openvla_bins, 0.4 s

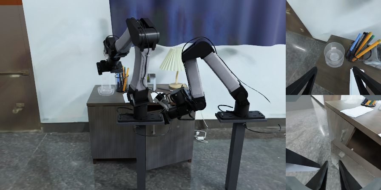R 68 119 1273, -77 32 55, 44 -35 83, 28. L -195 -127 1402, -30 33 89, 93 -11 36, 89. Camera 691, -1 -94 -35

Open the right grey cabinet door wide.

126 95 120 123 130 121 74 128 128 128 128 128 128 249
